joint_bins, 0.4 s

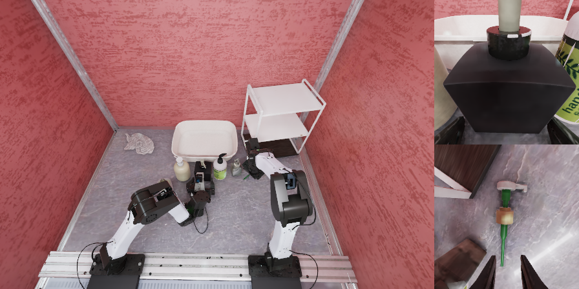R joints 10 107 73 -39 7 54, 400 -259 62, 30 -8 -95, -69 -70 -16, 28. L joints -55 134 52 63 -51 -16, 374 -2 23, 98 -5 -21, -4 -100 2, 91. Camera -110 -89 898, 64 1 -77, 1 -100 0

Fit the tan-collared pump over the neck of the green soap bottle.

126 141 120 154 132 133 67 125 124 126 122 124 124 255
